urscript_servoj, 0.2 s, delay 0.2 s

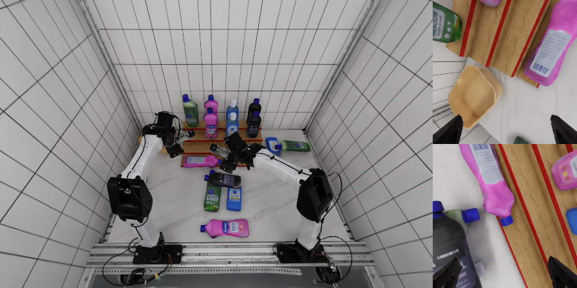R joints 40 109 93 -38 4 -32, 387 8 170, 48 33 -81, 85 -38 35, 92. L joints -6 101 97 -54 2 62, 446 254 216, 54 -10 -84, -80 -39 -47, 91. Camera -120 54 889, 64 0 -76, 0 -100 -1
servoj([0.7012, 1.9012, 1.6225, -0.6710, 0.0640, -0.5647]) # right
rq_move(1) # right
servoj([-0.1051, 1.7691, 1.6874, -0.9378, 0.0419, 1.0888]) # left
rq_move(4) # left

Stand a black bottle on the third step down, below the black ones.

servoj([0.7377, 2.0000, 1.7191, -0.9425, 0.0302, -0.6234]) # right
rq_move(0) # right
servoj([-0.0880, 1.8317, 1.7505, -1.1805, -0.0038, 1.1888]) # left
rq_move(1) # left
